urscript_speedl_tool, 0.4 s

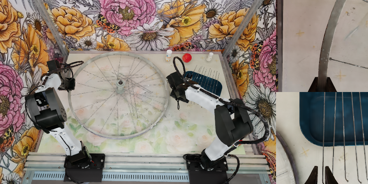R 247 841 474, 28 86 43, 87 -5 -48, 13. L -409 849 539, -5 92 40, 100 6 -1, 13. Camera 928, 0 86 51, 100 1 0

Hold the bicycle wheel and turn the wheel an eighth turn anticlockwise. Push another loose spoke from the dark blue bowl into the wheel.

speedl(in_tool([-0.002, 0.001, 0.004, 0.01, 0.01, 0.00]), a=5) # right
rq_move(218) # right
speedl(in_tool([-0.099, 0.007, -0.045, 0.17, -0.01, -0.36]), a=5) # left
rq_move(232) # left
